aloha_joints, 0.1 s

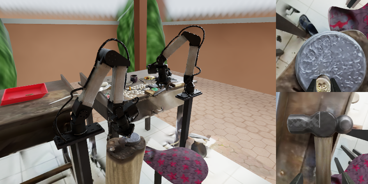R joints 38 86 41 -52 16 113, 177 -321 17, 8 -29 -95, -96 -27 0, 51. L joints -94 123 24 31 -13 -34, 18 130 -133, 20 -37 -91, -85 -52 3, 19. Camera -670 569 452, 75 -56 -36, -60 -80 0
[-1.643, 2.149, 0.412, 0.537, -0.227, -0.587, 0.20, 0.669, 1.505, 0.713, -0.902, 0.284, 1.980, 0.54]

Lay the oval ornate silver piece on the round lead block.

[-1.625, 2.173, 0.428, 0.562, -0.210, -0.555, 0.36, 0.669, 1.505, 0.713, -0.902, 0.284, 1.980, 0.54]
